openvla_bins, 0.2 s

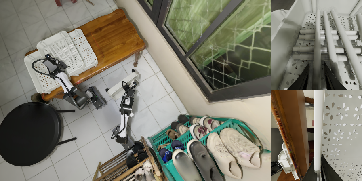R -132 -90 1179, -48 -82 30, 10 29 95, 4. L -642 -219 950, -45 -44 78, 79 -60 11, 33. Camera 1402, 0 -19 -98

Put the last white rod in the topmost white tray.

128 128 128 128 128 129 0 128 128 128 127 128 128 94
